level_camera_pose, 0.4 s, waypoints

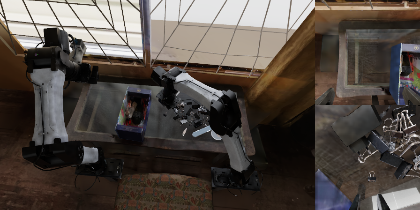R 62 796 449, -3 100 2, 77 4 -64, 24. L -274 557 444, 3 88 48, 100 2 -9, 95. Camera 867, 1 87 50, 100 -2 0
R515699362497600502577504436024 L432639361503588548600502491095

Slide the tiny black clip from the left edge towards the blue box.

R516706361500600499577499436024
